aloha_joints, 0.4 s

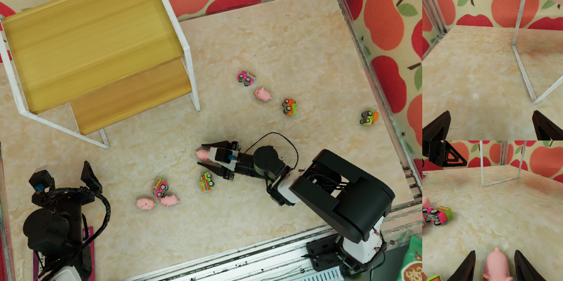R joints 31 126 33 78 -28 -9, 333 -12 35, 49 84 -23, 86 -50 3, 47. L joints 6 92 21 46 3 1, 380 335 76, 91 5 -42, 5 -100 1, 94. Camera 235 -2 769, 18 -5 -98, -27 -96 0
[0.099, 1.605, 0.364, 0.800, 0.055, 0.009, 1.00, 0.536, 2.197, 0.582, 1.353, -0.486, -0.159, 0.50]

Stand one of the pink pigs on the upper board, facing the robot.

[0.099, 1.605, 0.364, 0.800, 0.055, 0.009, 1.00, 0.537, 2.206, 0.582, 1.338, -0.459, -0.140, 0.49]
